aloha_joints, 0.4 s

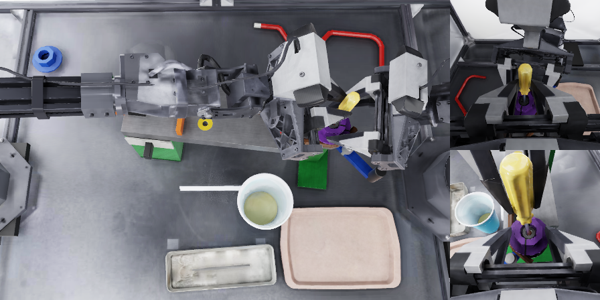R joints -25 -46 63 29 25 -36, 74 -194 194, 11 79 -60, 99 -14 0, 51. L joints 5 22 -13 1 17 2, 69 -186 270, 10 -89 -44, -99 -9 -5, 17. Camera -151 -22 794, 29 1 -96, 0 -100 -1
[0.093, 0.381, -0.224, 0.021, 0.292, 0.041, 0.30, -0.429, -0.805, 1.094, 0.513, 0.429, -0.635, 0.88]

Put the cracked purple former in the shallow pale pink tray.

[0.095, 0.386, -0.223, 0.015, 0.297, 0.044, 0.00, -0.429, -0.805, 1.094, 0.513, 0.429, -0.635, 0.70]
